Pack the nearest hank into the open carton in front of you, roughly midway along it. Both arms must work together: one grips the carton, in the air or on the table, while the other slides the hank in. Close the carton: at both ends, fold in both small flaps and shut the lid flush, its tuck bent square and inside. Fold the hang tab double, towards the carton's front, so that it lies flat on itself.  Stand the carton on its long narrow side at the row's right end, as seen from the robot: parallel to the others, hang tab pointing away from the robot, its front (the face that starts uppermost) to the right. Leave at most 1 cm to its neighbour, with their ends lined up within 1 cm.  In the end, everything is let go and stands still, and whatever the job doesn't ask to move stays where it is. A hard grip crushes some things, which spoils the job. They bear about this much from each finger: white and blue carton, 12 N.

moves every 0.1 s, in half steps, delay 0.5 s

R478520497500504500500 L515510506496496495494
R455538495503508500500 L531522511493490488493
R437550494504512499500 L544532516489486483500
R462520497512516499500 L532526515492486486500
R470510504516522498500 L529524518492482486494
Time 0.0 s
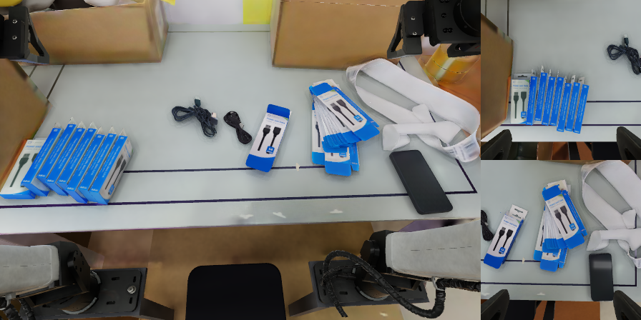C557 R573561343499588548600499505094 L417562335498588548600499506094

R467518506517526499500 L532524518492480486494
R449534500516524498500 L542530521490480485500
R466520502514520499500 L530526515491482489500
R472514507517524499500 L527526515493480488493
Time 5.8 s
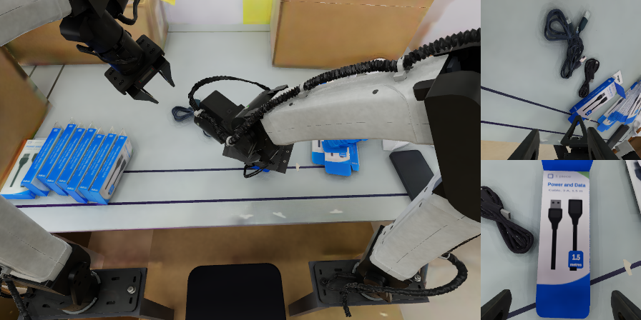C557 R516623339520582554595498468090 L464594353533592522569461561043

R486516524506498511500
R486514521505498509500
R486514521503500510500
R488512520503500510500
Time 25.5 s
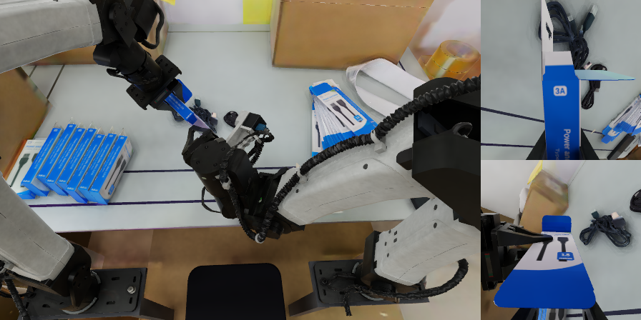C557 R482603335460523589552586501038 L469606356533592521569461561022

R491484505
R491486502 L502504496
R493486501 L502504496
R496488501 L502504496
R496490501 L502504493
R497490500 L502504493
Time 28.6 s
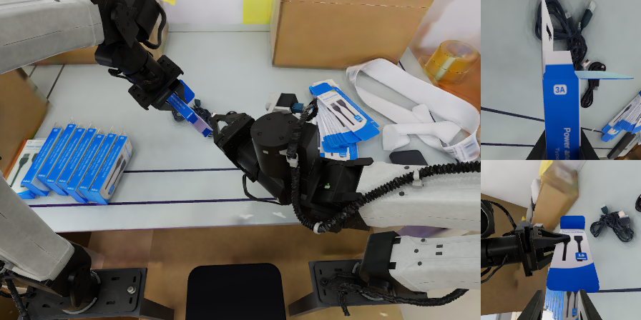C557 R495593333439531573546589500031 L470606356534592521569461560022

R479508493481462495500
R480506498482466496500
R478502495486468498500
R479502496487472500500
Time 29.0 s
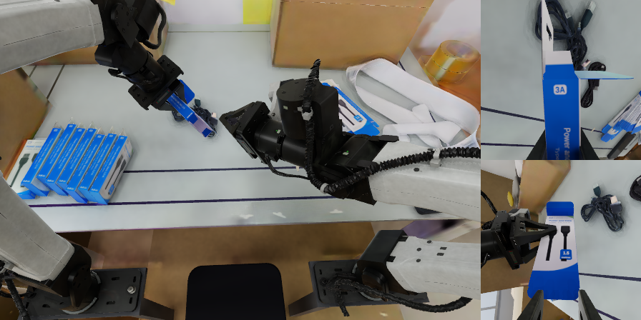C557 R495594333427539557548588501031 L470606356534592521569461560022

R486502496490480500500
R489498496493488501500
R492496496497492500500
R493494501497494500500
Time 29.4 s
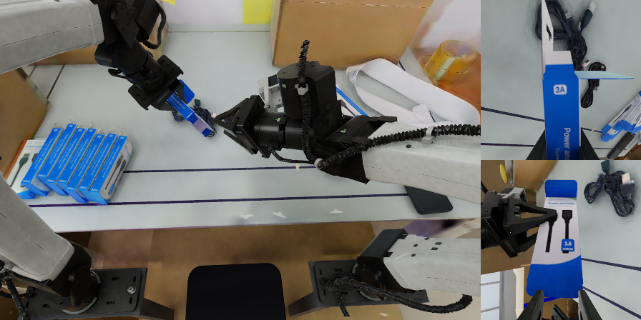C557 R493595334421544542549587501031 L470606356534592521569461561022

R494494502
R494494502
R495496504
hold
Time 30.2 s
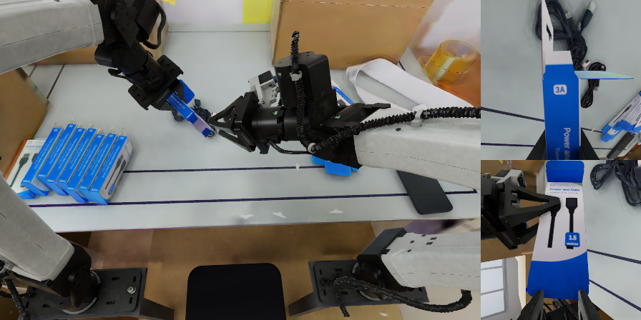C557 R491595334417545533548588502031 L470606356534592521569461561022

R487500487502502499500
R482504484
R479506483
R481510489501506502500
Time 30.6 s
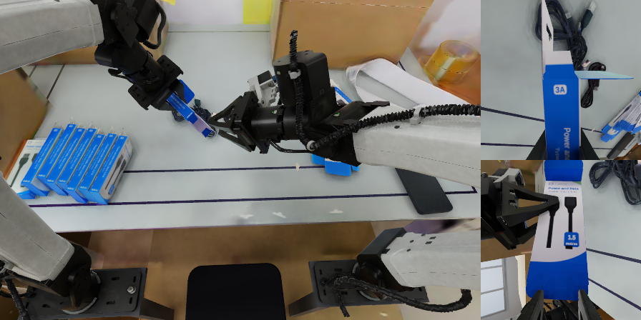C557 R491596334417546533549587501031 L470606356534592521569461561022

R485512497501508502500
R486512501501508502500
R488514504501508502500
R487514506501508502500
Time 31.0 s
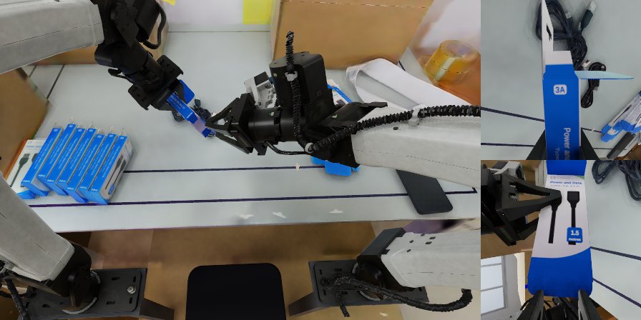C557 R488596331417546531549587502031 L470606356534592521569461561022

R489510506501508502500
R491508507502508503500
R490504510502508503500
R492502509502508503500
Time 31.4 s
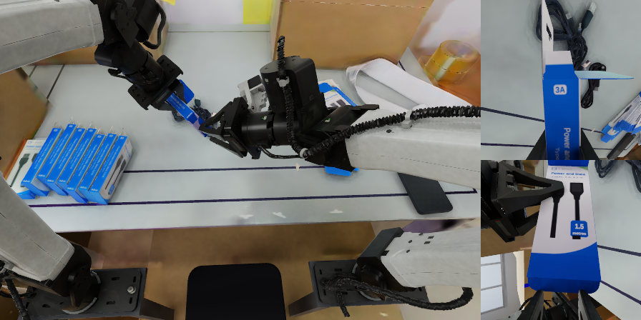C557 R486597330417547531550587502031 L470606356533592521569461561022

R493502508502506503500
R495496507504506505500
R495496507504506505500
R497494505504506505500
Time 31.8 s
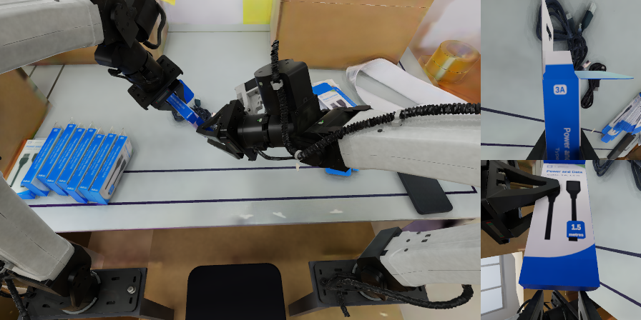C557 R485598331418547531550587501031 L470606356533592521569461561022

R497496505504506505500
R497498502502506503500
hold
R502508499
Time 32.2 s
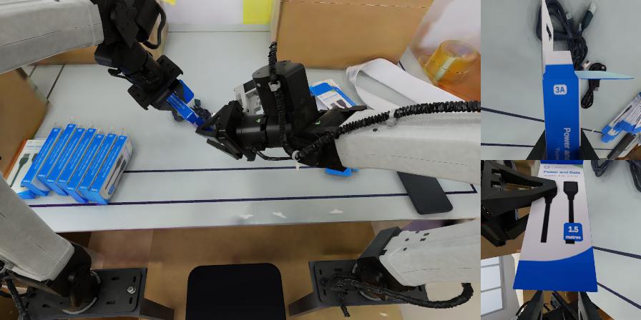C557 R485599331418548531550586501031 L470606356533592521569461561022

R506512498
R506512498
R503508498
hold
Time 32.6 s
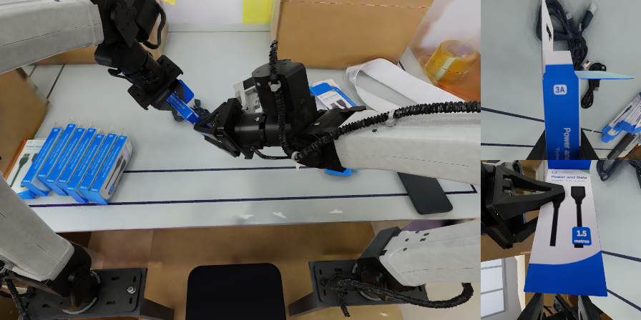C557 R484597332417545534548588502031 L470606356533592521569461561022

hold
hold
R500502500
R498502501
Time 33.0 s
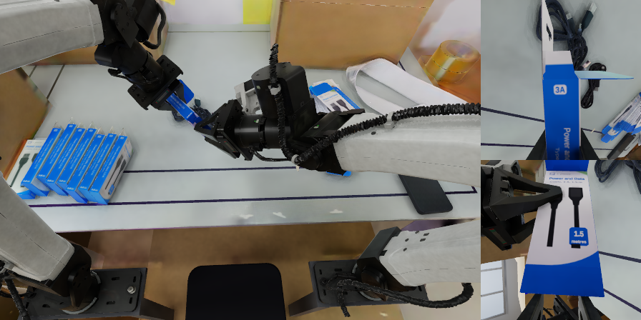C557 R484598332418545535549587501031 L470606356533592521569461561022

hold
hold
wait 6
R509492495
R518486491
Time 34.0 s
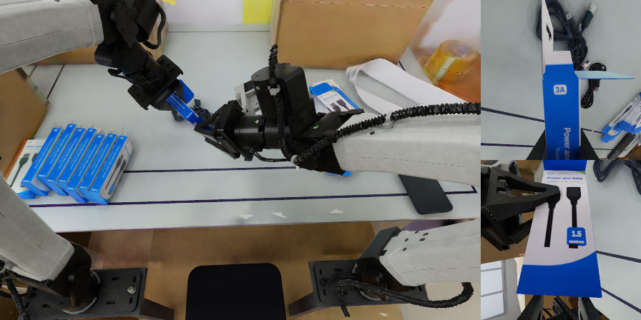C557 R484599332418546535549587501031 L470606356533592521569461561022

R530478489
R543470489
R547470501500496497500
R542478508497494492500
R522490515494490492500
R505484519498488497500
R494490515499488498500
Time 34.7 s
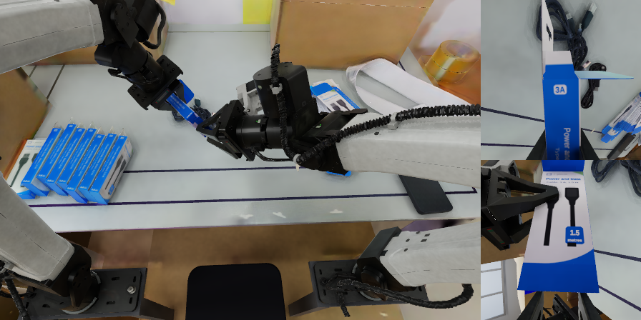C557 R488596333419545536549587500031 L470606356533592521569461561022

R490500510499490498500
R489498509500492500500
R487492510501494502500
R487488513502494503500
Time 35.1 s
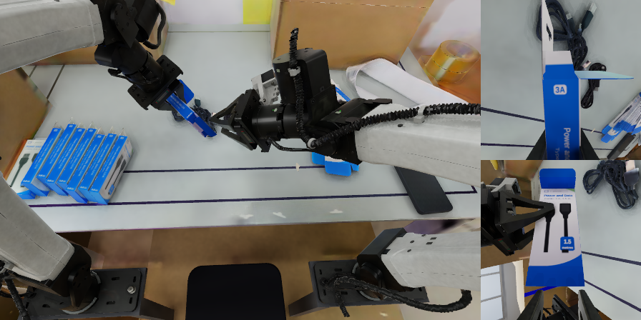C557 R492595337420548535551586498031 L470606356533592521569461561022

R485486510504494505500
R484486505505496503500
R484482502507496505500
R485478504507496505500
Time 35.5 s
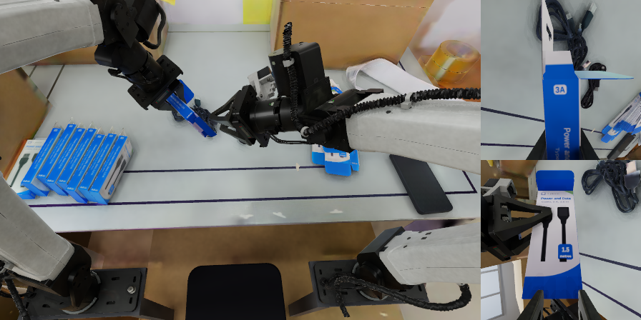C557 R491597338420551533553585497031 L470606356533592521569461561022

R488478504507496505500
R488478504507496505500
R488476504507496505500
R488476504507496505500
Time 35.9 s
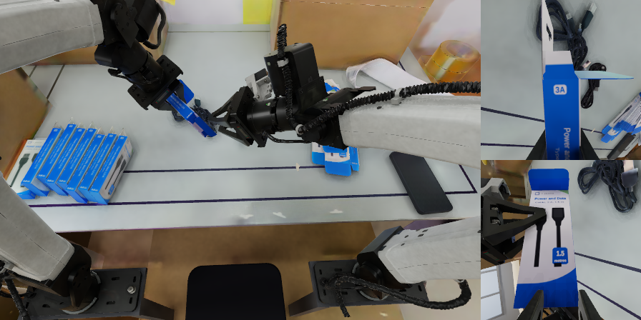C557 R490599338421552532553584496031 L470606356533592521569461561022

R490478503507496505500
R493486501505496503500
R495494497
R498498497
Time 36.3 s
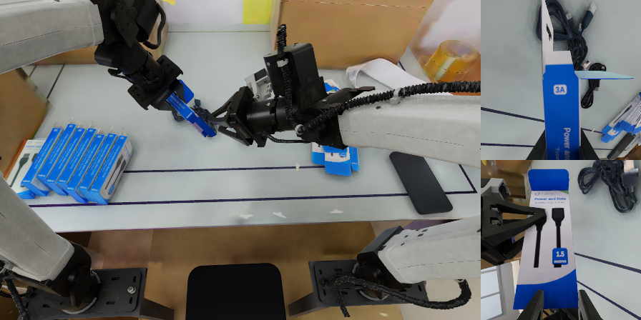C557 R490599339420552532553584496031 L470606356533592521569461561022

hold
hold
hold
hold
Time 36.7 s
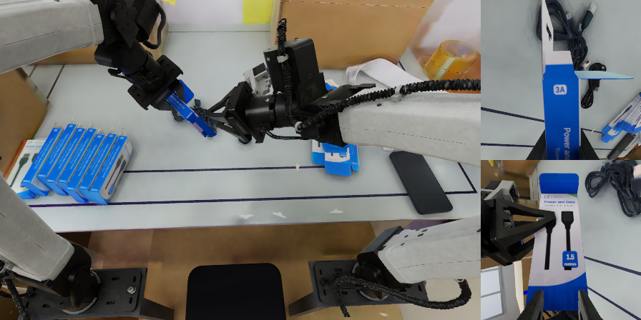C557 R489596339419549532552585499031 L470606356533592521569461561022

R493502495
R490504490
R490504490
R493508495
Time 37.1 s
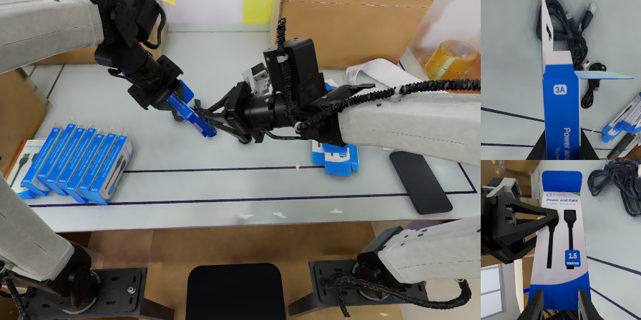C557 R489596339419549532552586500031 L470606356533592521569461561022

R498512497499508498500
R495514497499510498500
R496518495499514498500
R498522497499516498500
R500528497500520497500
R506528498498516497500
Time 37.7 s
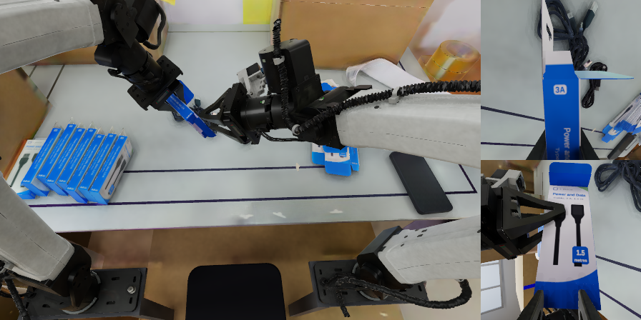C557 R486595337418547531551586503031 L470606355533592521569461561022

R509526498498514497500
R512524499495510497500
R513526497495510497500
R513524497495508497500
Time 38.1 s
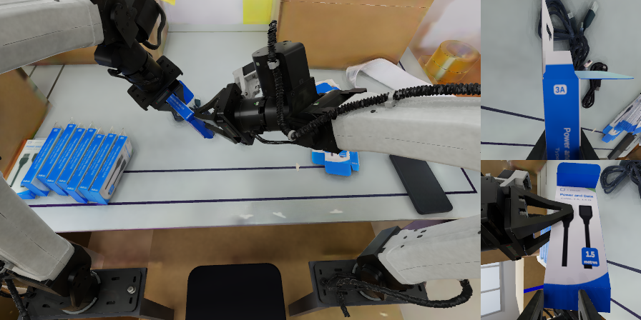C557 R484595337418546535550586504031 L469606355533592521569462561022

R513524497495508497500
R513522497495508497500
R510516497495506497500
R507508499
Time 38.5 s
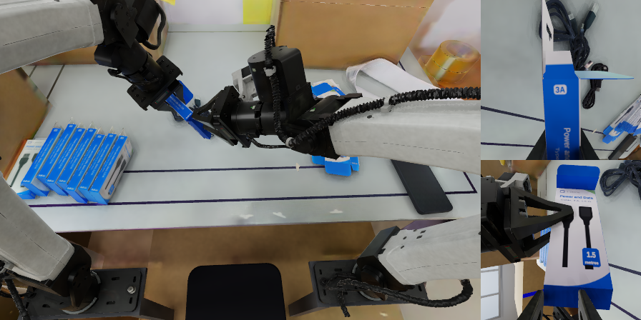C557 R483595337419545537550586504031 L469606355532592521569462561022

hold
hold
hold
R499500498
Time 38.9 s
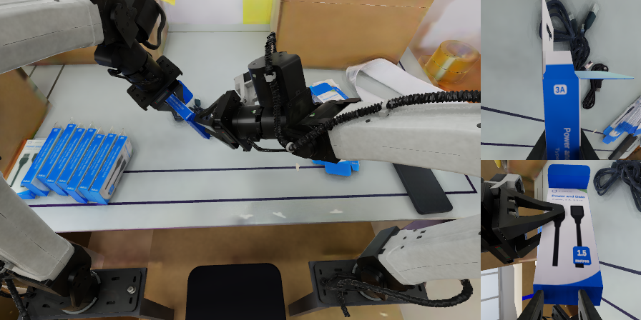C557 R484598336420547538551586500031 L469606356532592521569462561022

R497502500
R494504502
R492504506
R492504506
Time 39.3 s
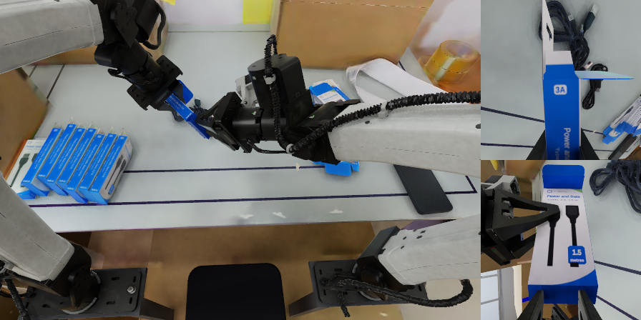C557 R484598337421547539551586500031 L469606356532592521569462561022

R492504506
R492504506
R492504506
R492504506
R492498506
R494498505
R496498501
hold
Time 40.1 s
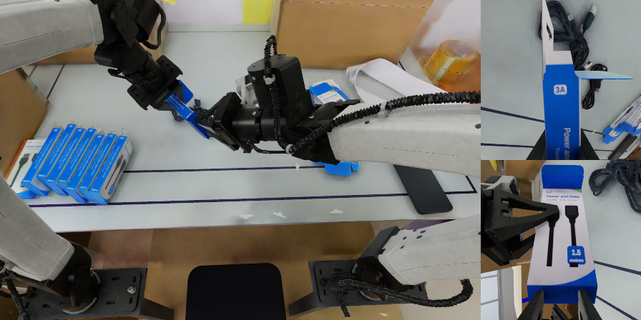C557 R484599337421548539552586499031 L469606356532592521569462561022

L502500496
L502500496
L502500496
hold
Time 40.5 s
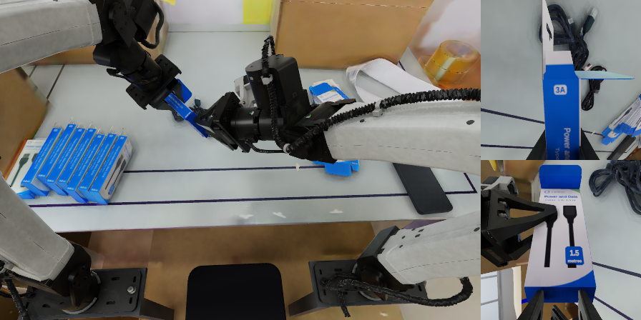C557 R484599337421548539551586499031 L468606356532592522569461561022

R509492495
R520486489 L502500496
R522484483506506501500 L502500496
R524484476511512501500
R520490474520524502500
R520502477521536501500 L494502499
R518500494518534504500 L493502501
R517490509523542507500 L494502502
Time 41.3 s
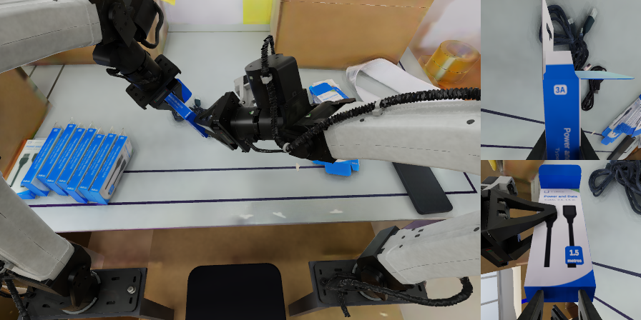C557 R484598337421548539552586499031 L469606356534592522568461561022

R518482516527548509500 L494502502
R518484514525542509500 L494502502
R518488516525542509500 L496502501
R523496525525548509500 L496502501
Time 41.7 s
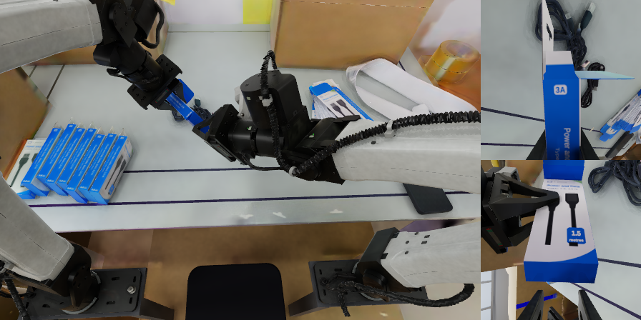C557 R483600330427547549554584501031 L470605356534591521568460561022

R523506523525550506500 L496502501
R522506518525548506500 L496502501
R530498522519540505500
R533494522513530507500
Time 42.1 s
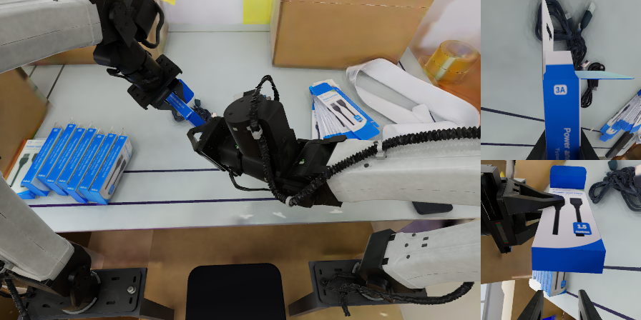C557 R482597330433539563553585503031 L470605356534591521568460561022

R532492518508520507500
R527498512504514505500
R523504507502510503500
R522506505501508502500
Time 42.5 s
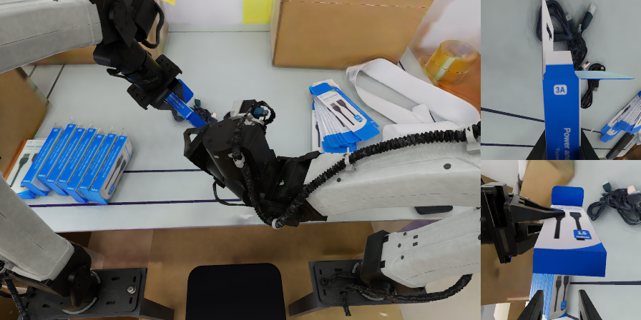C557 R480599331446532578554584503031 L469606356534592522569460561022

R520506502
R514504502
R508498501
R504494502
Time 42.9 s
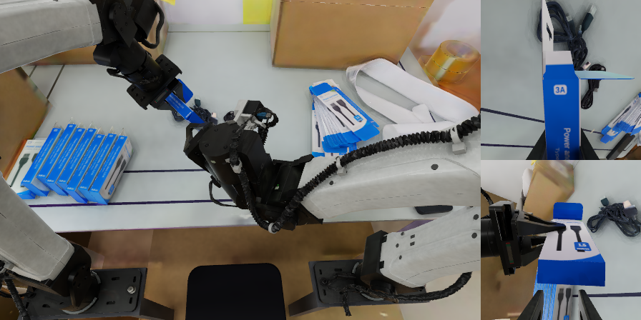C557 R482597332450529582552585502031 L469606356533592522569461561022

R503492500
R500492500
R500494500
R500496500
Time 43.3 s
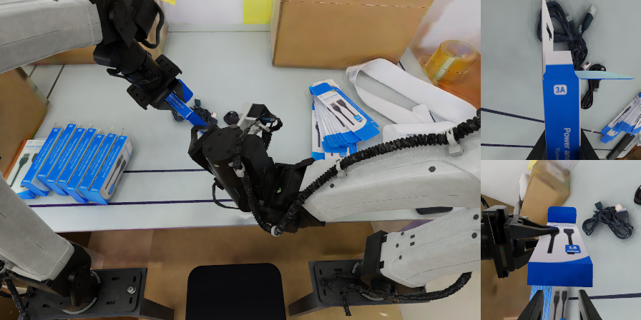C557 R484599332451529582553585501031 L469606356533592522569461561022

hold
hold
hold
R498502507
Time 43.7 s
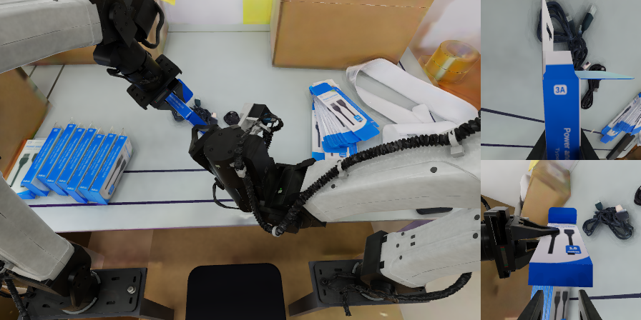C557 R484598332451528583552585501031 L469606356533592522569461561022

R494504515502500499500
R494504515
R488506514
R483512514
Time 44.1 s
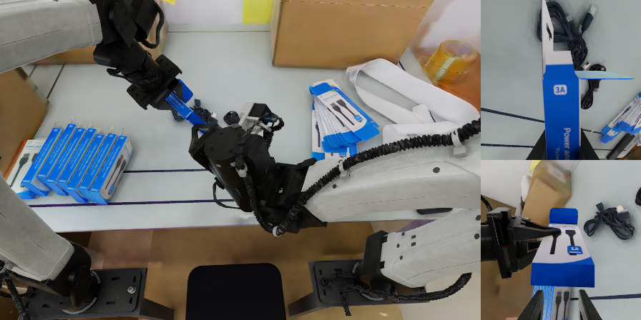C557 R484598332451528583552586501031 L469606356533592522569461561022

R478516515
R476514514
R472508517
R471502515
R472500512
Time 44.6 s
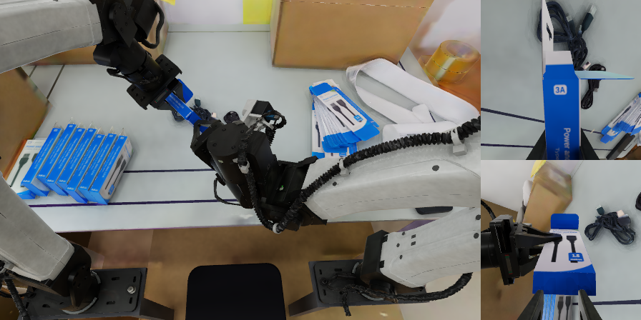C557 R485597334453527584550586501031 L469606356533592522569461561022

R473498508502494499500
R475498504502494499500
R475498504502494499500
R477498506502494499500
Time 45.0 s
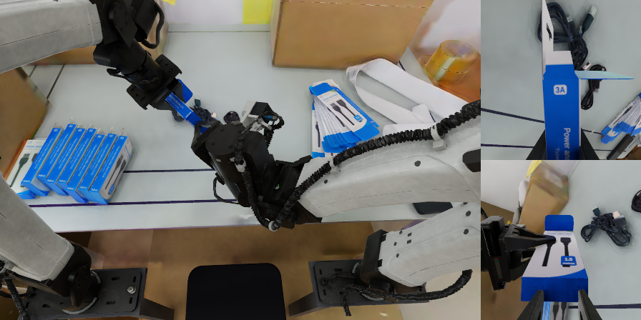C557 R485600336454528584551586500031 L469606356533592522569461561022

R480496503
R486496501
R490494500
R493494501 L504500499
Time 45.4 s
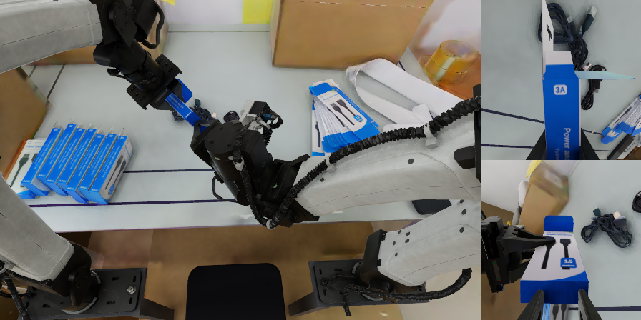C557 R484600337454528584552586500031 L469606356533592522569461561022

R494496499 L506500498
R494496499 L506500498
R494496499 L506500498
R494496499 L506500498
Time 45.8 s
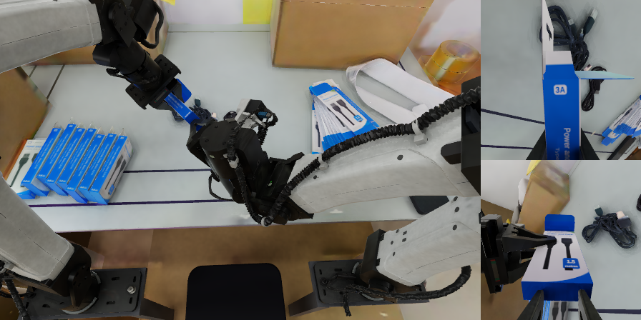C557 R482600337453528584553585501031 L468606357532592522569461562022

R496496498 L506500498
R497498500 L506500498
L506500498
L506500498
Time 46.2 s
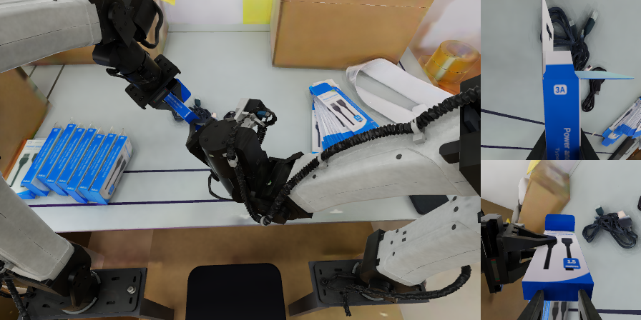C557 R482600337453528584553585501031 L468606357532592522569462562022

L506500498
R514490479496494501500 L506500498
R532484460493490501500 L506500498
R545494467497486487500 L504498499504518499500
R565524482502488468500 L496498501511532504500
R570574501505488445507 L485498507517544509500
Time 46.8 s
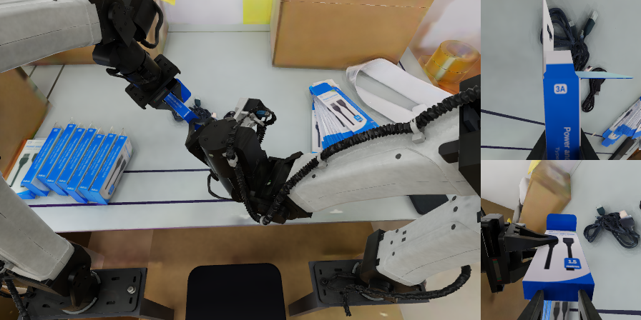C557 R481599337451527583551586502031 L468606356532592522569461561022

R574600516507490431507 L479498509520548512500
R573596519508488430509 L477498510523552513500
R569588517511486433505 L471496515524552514500
R568590515511484430507 L471496518526554513500
R567594514511484430500 L471496518526554513500
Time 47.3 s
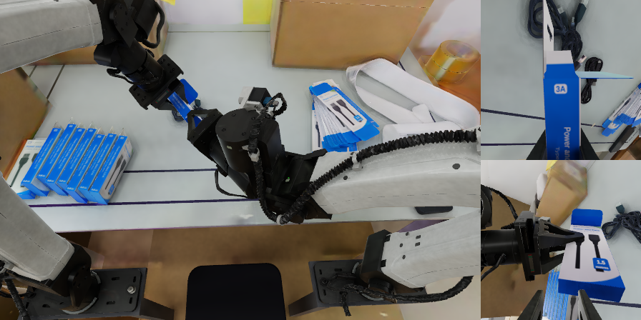C557 R484593335444524579552585510033 L471605355538590520574457551022

R565596515511484430507 L472500517524554514500
R566600512508484430500 L473502514524554514500
R566596512509484431506 L473502514524554514500
R566586512512484434500 L472502512524554514500
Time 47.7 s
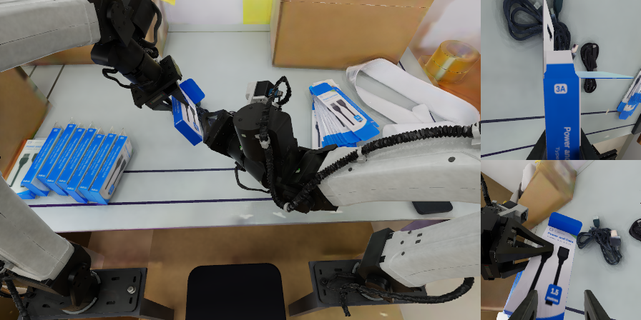C557 R491600341446531578570569520044 L471604355542589518585455526022

R566586512512484434507 L472502512523556513500
R566582512512484437505 L472502510523556513500
R561576513511486440507 L472504507523554513500
R557570508511488446505 L474504505521548511500
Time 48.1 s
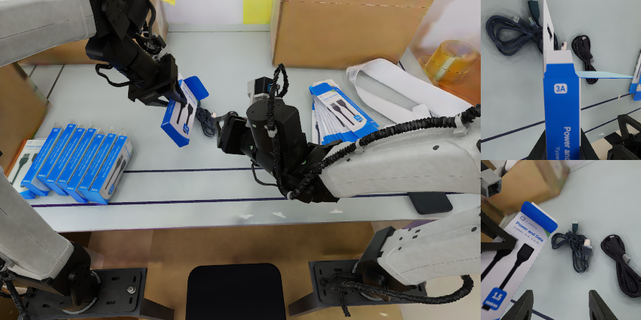C557 R497607346450539577583545532051 L470603355544588516589455497022

R550562502508490453500 L475504507517540512500
R541548493504494466500 L473504508519542511500
R536540487500498477500 L473504508519546511500
R532536482498502484500 L471504505519550511500
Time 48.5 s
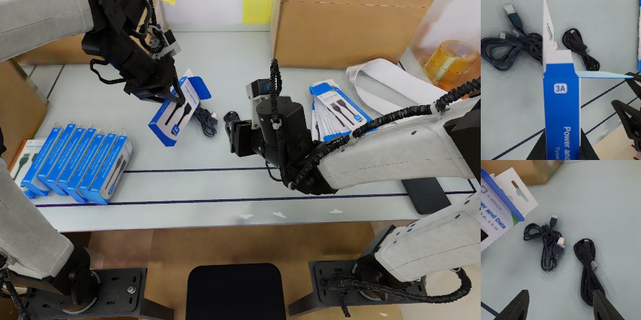C557 R504615352455545577589519541059 L469602355546588513586459469022

R532538482494504487500 L471504505520552512500
R532540480493506488500 L470504501521554511500
R532540480491506489500 L470506498520554512500
R529534485493506491500 L470506498520554512500
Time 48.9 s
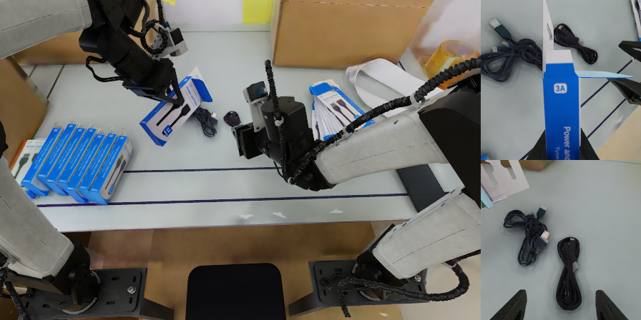C557 R506618354457547577588503548062 L469601355548587510576465445022

R519518492495506494500 L470506498520556512500
R512508499496506495500 L469506496519556511500
R510506500498504497500 L468508495519556511500
R509506498 L467508493519554511500
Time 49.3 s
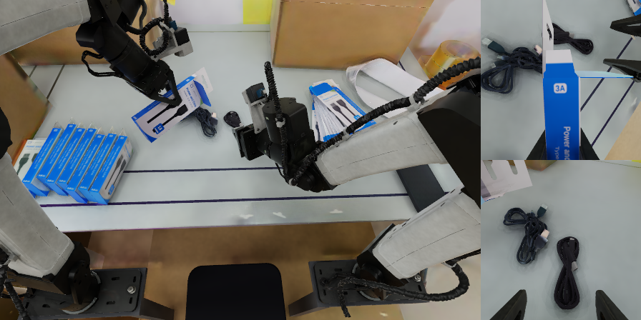C557 R508621352457549576588501548062 L468600354548588507559474424022

R506504498 L468508492519556511500
R504504499 L467506493517556512500
L468506495518556514500
L468510495511538511500
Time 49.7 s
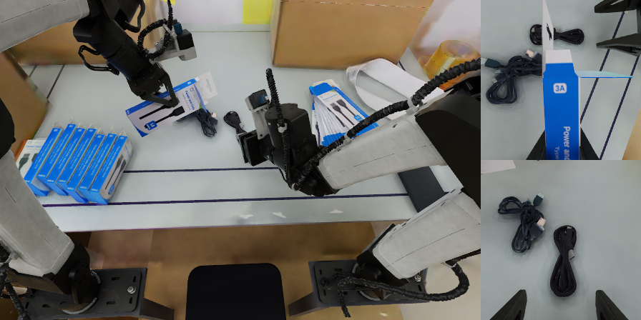C557 R509622352459550576588500547062 L467600354547588503536484408022

L468512495504524512500
L468514498501510512500
L470514501499504511500
L470514501497500512500
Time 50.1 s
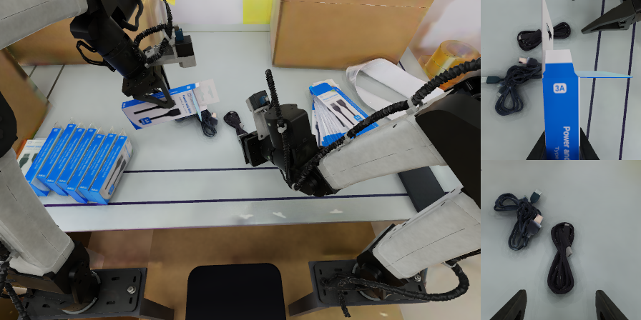C557 R510623352460551576588500547062 L466599353547588501513494401022

L468514502496500511500
L473512501496498511500
L481510502498500507500
L492504499
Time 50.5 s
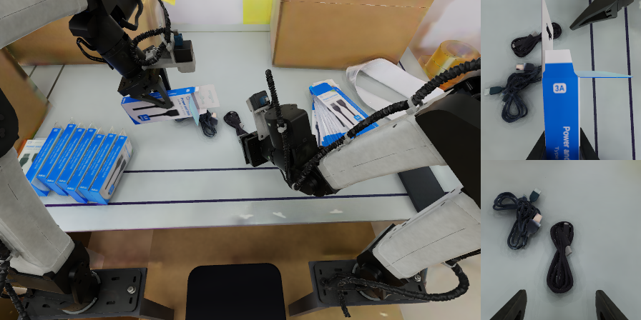C557 R510623352460552576588500547062 L466599352547588499503498400022

hold
hold
hold
hold
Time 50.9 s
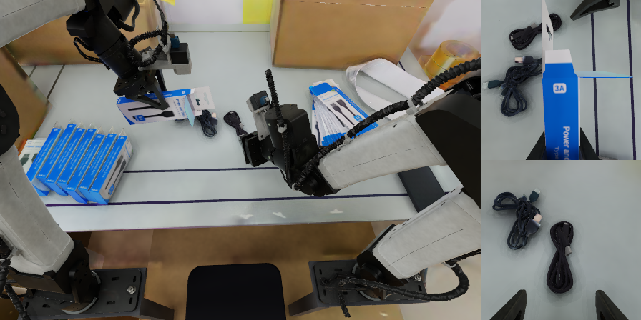C557 R510623352460552576588500547062 L463600352543590498504496400022

hold
R489512519
R480524533500502500500
R471530544
